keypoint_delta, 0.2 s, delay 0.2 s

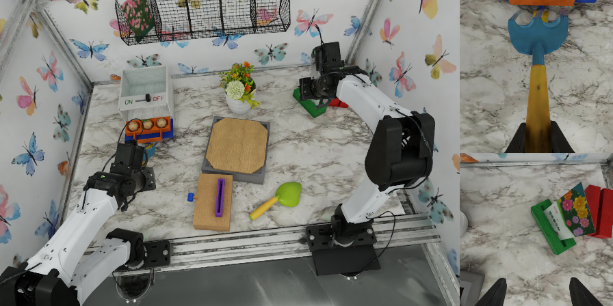R 256 675 632, 2 80 60, 100 -4 2, 65. L -289 757 357, -10 86 49, 99 2 17, 24. Camera 860, -2 86 51, 100 3 0

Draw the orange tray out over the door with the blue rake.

R500500500496500500505500500 L499476486464484520512484527
